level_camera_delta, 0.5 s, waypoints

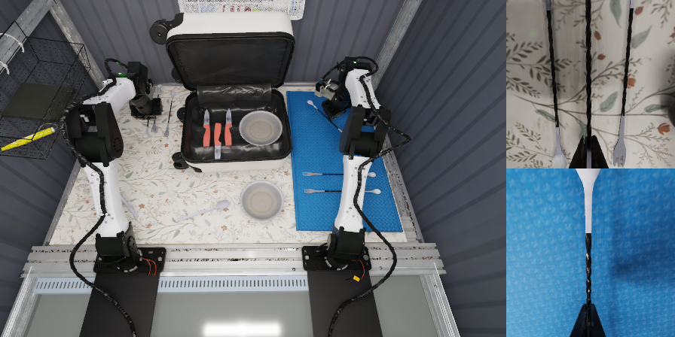R 301 775 697, -8 99 13, 84 0 54, 3. L -371 777 694, -3 95 31, 100 0 8, 6. Camera 827, 1 86 52, 100 -1 0

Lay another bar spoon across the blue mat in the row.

R506486446494565499497 L500500500500500500494
